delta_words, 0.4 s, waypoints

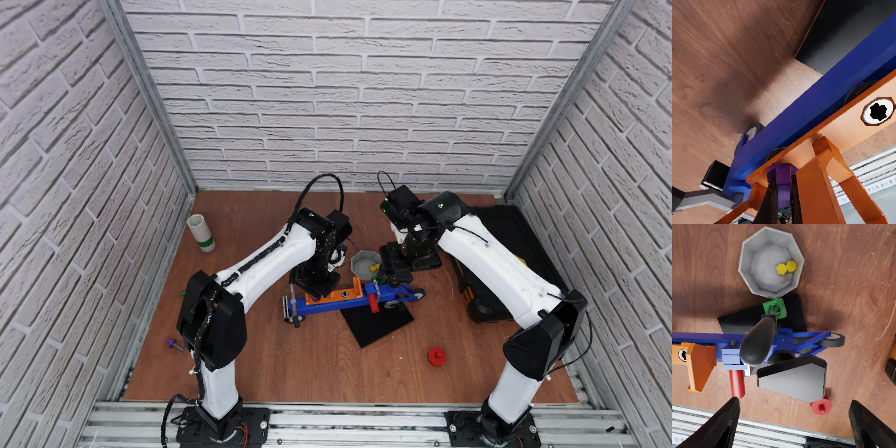R 172 673 412, -3 98 18, 98 0 18, 77. L -36 747 378, -1 100 -7, 83 -4 -56, 8. Camera 891, 1 78 63, 100 -2 0

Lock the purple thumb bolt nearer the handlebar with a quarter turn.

R left 1 down 36 near 1 tipnear 1 open 1 L right 0 close 8
